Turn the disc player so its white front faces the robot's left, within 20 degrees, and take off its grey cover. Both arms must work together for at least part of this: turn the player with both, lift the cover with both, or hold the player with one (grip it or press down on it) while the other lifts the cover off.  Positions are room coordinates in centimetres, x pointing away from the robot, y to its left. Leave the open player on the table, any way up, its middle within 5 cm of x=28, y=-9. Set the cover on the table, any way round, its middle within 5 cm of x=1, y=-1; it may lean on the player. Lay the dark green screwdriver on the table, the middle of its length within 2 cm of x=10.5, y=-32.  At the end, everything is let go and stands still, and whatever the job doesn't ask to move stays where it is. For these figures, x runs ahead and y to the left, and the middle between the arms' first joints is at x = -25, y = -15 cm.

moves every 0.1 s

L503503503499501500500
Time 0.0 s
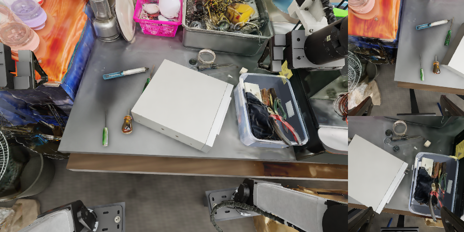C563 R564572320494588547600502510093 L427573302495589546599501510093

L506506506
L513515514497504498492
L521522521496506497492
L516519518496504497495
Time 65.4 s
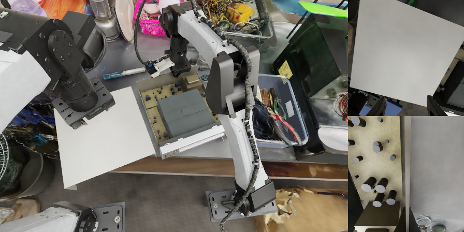C563 R509636359499600500464500593002 L456602297491599510574500567057

R502474494510501504498
R501466497513500505498
R499466503513499504498
R498469507512499503498
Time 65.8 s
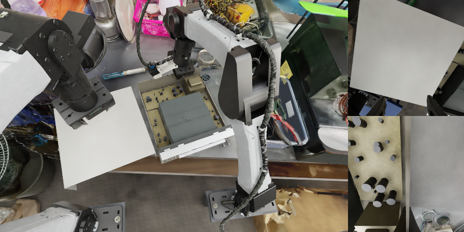C563 R511632355497600505466494594002 L456602297491599510574500567057

R503476511510501502498
R509477513509503502498
R516479516508506501498 L503501502500497499500
R521480518508509501498 L507502504500494498500
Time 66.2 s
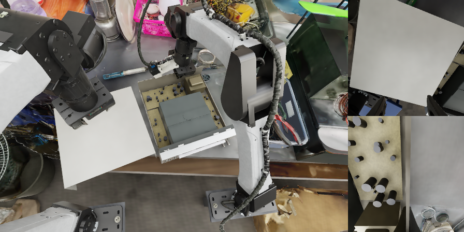C563 R512631356496600506468493595002 L456602297491599510573499568057

R529480521508512501498 L517505510501491496500
R533480522508514500498 L526508516501490495500
R532479523509514500498 L536511522501490495500
R530478523509513499498 L540510527502489495500
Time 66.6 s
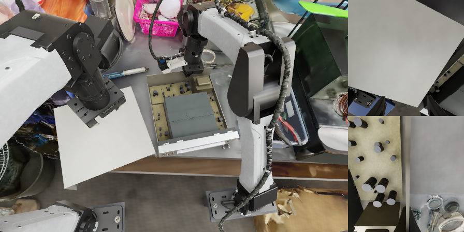C563 R521632358496600506481494598002 L463605300493599508568499573057

R525478521509510498498 L537507526504490495500
R525478521509510498498 L537507526504489495500
R526478522509511498498 L538507526504489495500
R526478522509511498498 L536507525503490495500
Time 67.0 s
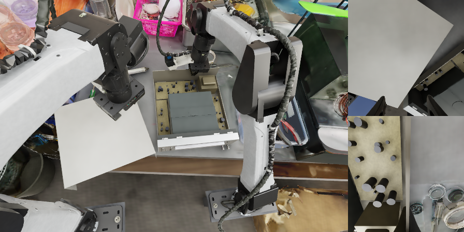C563 R527632360496600506491494599002 L474609307495599509562496578057

R528478524509514497498 L535509524503490495500
R529478526509516497498 L534510523503489495500
R528478527509517497498 L532509521503488494500
R527481528508519496498 L529510519503488494500
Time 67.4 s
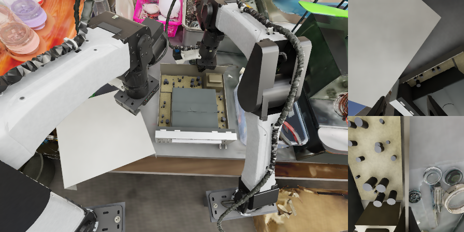C563 R533629364497600508504492600002 L483612312498599510554493584057

R524486526507519496498 L524510516502487494500
R522489524505518496498 L523509516502487494500
R517490519505514496498 L518505513502491495500
R516489517505513496498 L517505512502492495505
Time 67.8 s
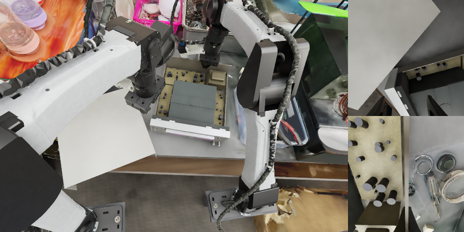C563 R537629368499600509516492598002 L487615315500599511545490589057

R515488515506512496498 L516505510502493496505
R515489516506512496498 L516506510502493496500
R513489516506511496498 L514505509501495497500
R512489516506510496498 L513504509501495497500
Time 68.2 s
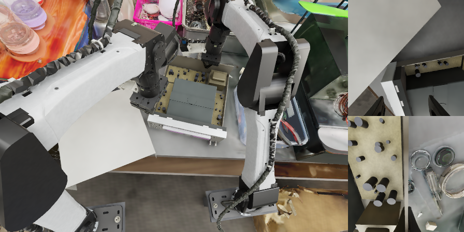C563 R539629368500600508523492597002 L490617317502599512539488591061

R512489516506509496498 L513504509501495497500
R512489516506509496498 L514504509501495497500
R513489516506510496498 L514505508501495496500
R513489516506509496498 L513505508501496497500
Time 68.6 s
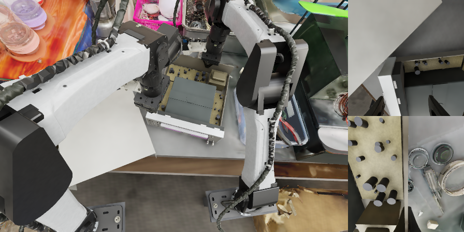C563 R540629369501600508527492596002 L492618318503599513534487593061

R512489516506508496498 L511503507501497497500
R510489515506507496498 L509503505
R510489514507506496498 L507502504
R510489514507505496498 L506502504
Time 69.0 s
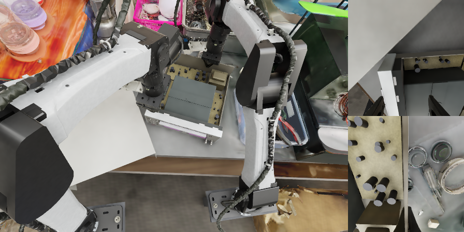C563 R540629369501600508529492595002 L493618319504599514532486594061

R509489514507505497498 L506502503
R509490514507504497498 L506502503
R508491513506503497498 L505501503
R506494510505501498498 L504500502
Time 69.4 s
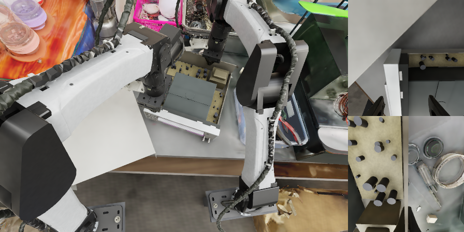C563 R542626371503599511533489594002 L494619320504599514532486594061

R504497508503500498498 L502499501
R502500505
R501500503
R501501502
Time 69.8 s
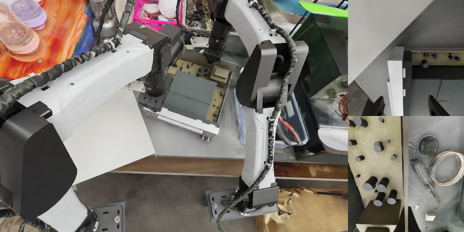C563 R542626372504599512535488593002 L495619320505599514532485594061

hold
hold
L498512499500502500500
L497521497
L496523496
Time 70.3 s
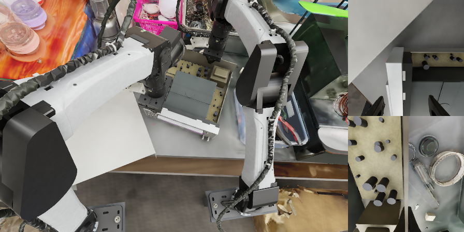C563 R542626372504599512535488593002 L495622319505599514532486594061

L496523497500503501500
L498519501
L498520501
L497516500
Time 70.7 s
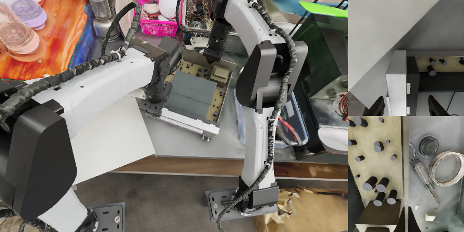C563 R542626372504599512534488593002 L495627319505599514533485593061

L497515500499501501496
L497515499
L496517498
L495518497
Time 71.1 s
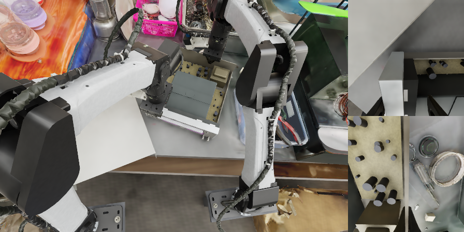C563 R542626372504599512534488593002 L495629320506599515533484593058

L495518497
L495517497
L495514497
L494514495
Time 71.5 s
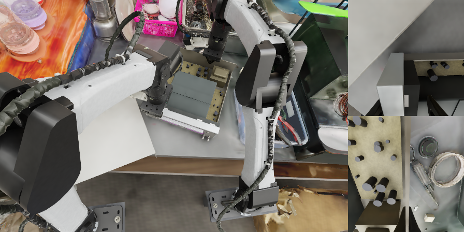C563 R542626372504599512534487593002 L495630321506599516533483593058

R500498499 L494514495498501502500
R500498498 L494514495497501502500
R500498498 L493514494497501502500
R500499498 L493514494497501502500
R500499498 L494514494497501502500
R500499498 L494514494497501502500
R500499498 L491506497497502502500
R500499498 L487498499496502501500
R500499498 L487501499497503501495
R500499498 L487504500497502501495
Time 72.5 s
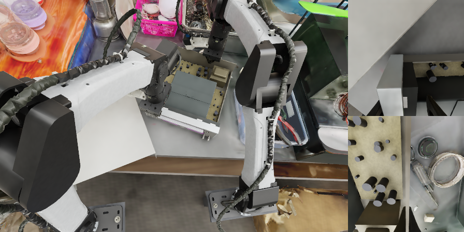C563 R542626372504599512534487593002 L494630321507599515534484593055

R500499498 L491508498498502501500
R500499498 L494511497498502501500
R500499498 L495514497
R500499498 L494514497498501502500
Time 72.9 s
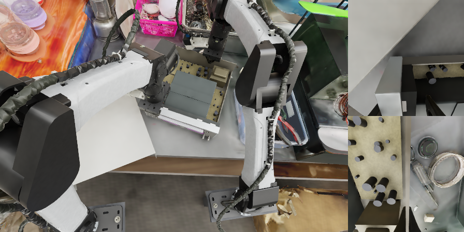C563 R542626372504599512534487593002 L494631322507599515534483592054

L494512497497501502500
L494509496498501502500
L494508496
L494507497
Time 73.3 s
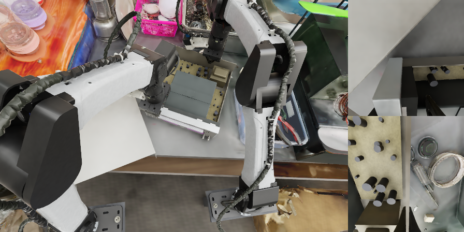C563 R542627373504599512534487593002 L494632322507599515535484592054

L494507496
L494505497
R500498500 L495503498
R500498500 L496502500
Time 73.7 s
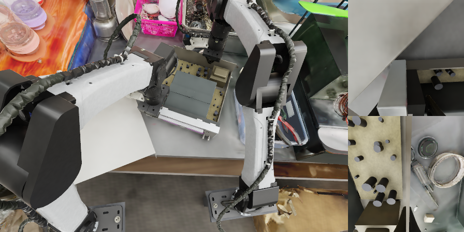C563 R542627373504599512534487593002 L493633321506599513536485592054

R500498500 L498501500
R500498500
R500498500
R500498500
R500498500 L499500500500499500460
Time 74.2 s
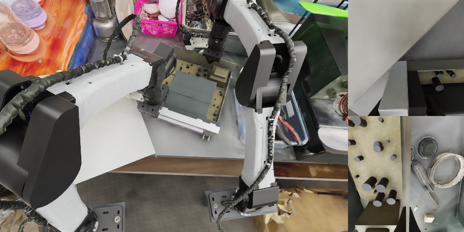C563 R542627373504599512534487593002 L493633321506599513536486592054

R500498500 L500500500500499500460
R500498500 L500500500500499500463
R500498500 L500500501500499500463
R500498499 L500500501500500500463
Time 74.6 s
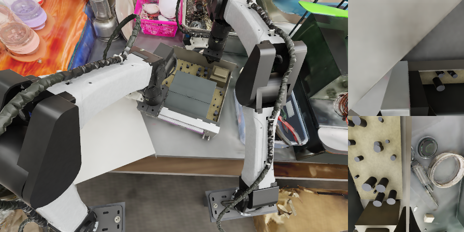C563 R542627373504599512534487593002 L492634321506599513536486592037

R500498500
hold
R500498500
hold
R500498500
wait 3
R500497500500499502498 L500496501500499501490
R500496500499499503498 L500491500499499502490
R500492502500500505498 L499485504500500504490
R501489502500501506498 L497478505500501506490
R498488500500502508498 L492472505501503510490
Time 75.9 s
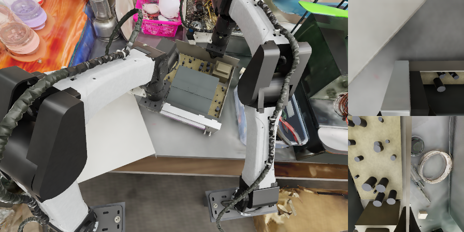C563 R545622376502598519535482592002 L494631325506599516535483592037

R496487497499503510498 L487467503502504513490
R496487496500504512498 L483464504504505515490
R496483497501505512498 L480461508505506516490
R495478499504506514498 L480457512508507517490
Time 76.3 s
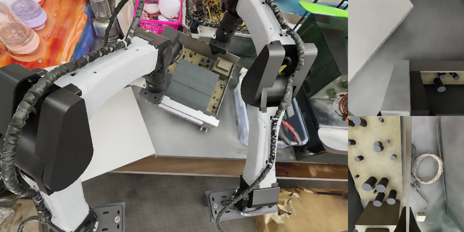C563 R545620378495598521538482591002 L493626328499599517538484591037

R496471501506506514498 L481452516510509518490
R495468501508506515498 L483450517512509518490
R494471501507505514498 L482452515511508518490
R491477499506504514498 L482457511510506517490
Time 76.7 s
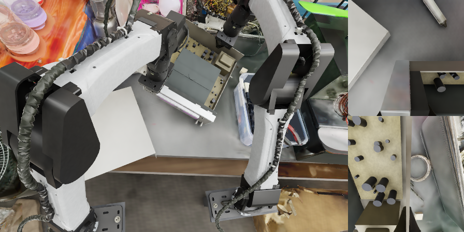C563 R548613380487595529546480586002 L492617335491596525546482587037

R490484499504502512498 L482464507508504515490
R487488500503502512498 L481467505507504515490
R486488500503501511498 L481468505507504514490
R486487501504501511498 L481467506508504514490
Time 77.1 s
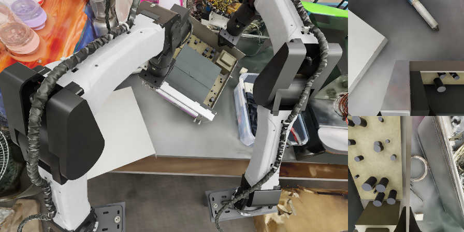C563 R548612381483594531549481585002 L491614336487596527548482586037

R486485500504502511498 L482467506509504514490
R487483501505502511498 L482466506509504514490
R487482502505502511498 L483465507509504514490
R487483501505501511498 L482466508509504514490
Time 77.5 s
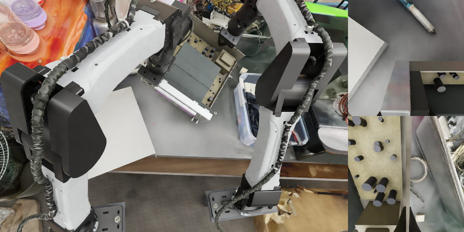C563 R548611381481593532551481584002 L490612337484595528551483585037

R487485501504501510498 L483468506509503513490
R486486500504500509498 L483471505509502512490
R486487500503500508498 L484472503508502511490
R486487500503500508498 L483472504508502511490
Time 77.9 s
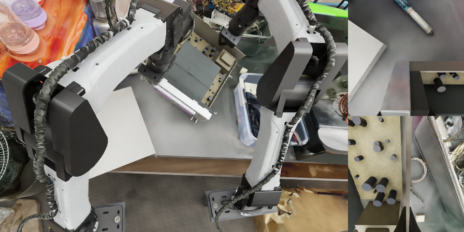C563 R549610381480592533552481583002 L490611338483594529551483584037

R486486500503500508498 L483472504508502511490
R486487500503500508498 L484473503508502511490
R487488500503499507498 L485475503508502510490
R488491500502499506498 L485480503507501509490
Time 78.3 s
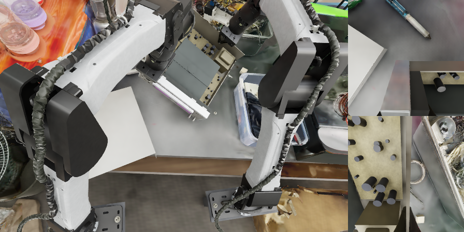C563 R548608381477591536554481582002 L489608339481593532553483583037

R490494499501499505498 L487484501505500508490
R491497499500499504498 L489487501504500507490
R493499499499499503498 L490490500503500506490
R496501499 L493494500502500504490
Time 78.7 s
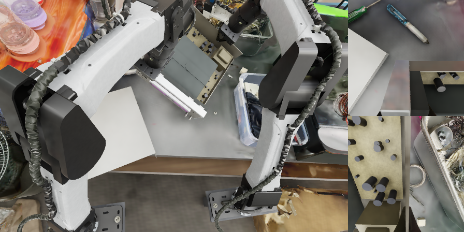C563 R546607381474589537554482582002 L487605339477591534553483583037

R498502499 L496497501502500503490
R501502500 L498499502
R502502501
R503502501
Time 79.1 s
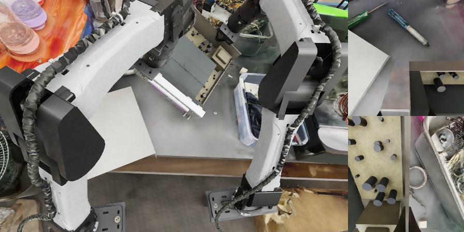C563 R545606381472589536554483582002 L486604339475590535554483582037

R503502501
R503500502502501501498 L499496505502501502490
R502497503503502503498 L497490508503503505490
R502495503505504508498 L494480514506505509490
R502491503508507512498 L492471520508507513490
R502490505511509515498 L493467525511509515490
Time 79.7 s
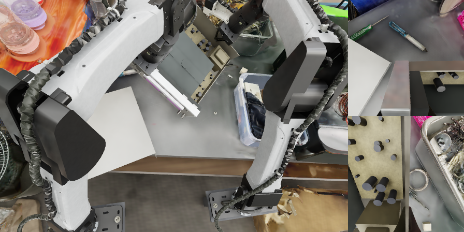C563 R543604379467586540559486579002 L483598340468586539560486579037

R501491510513509516498 L493468529512510517490
R499493515515509516498 L494471531514510517490
R497494518516508516498 L493472532515509517490
R497495519515506513498 L495478528513506513490
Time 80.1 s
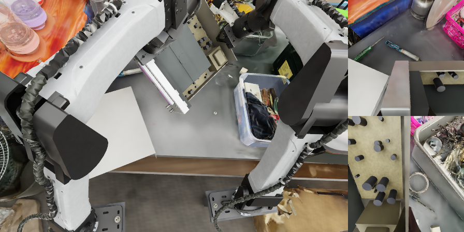C563 R544603378461578548568489572002 L481591344462579548569489572037

R495491521516505512498 L494477527515505512490
R495487522518505511498 L495476526516505511490
R495485522519505511498 L495475525516505511490
R493481521519504511498 L494473522516504510490
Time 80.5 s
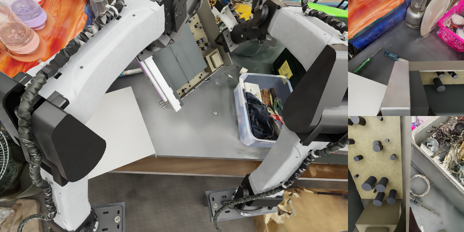C563 R544606378459573555575492566002 L479590348458572556575493566037

R492477522520502511498 L493470519517503509490
R491474522520502510498 L493469518517502508490
R490473522521501510498 L493468517517502508490
R490474522519500509498 L493470515515501506490
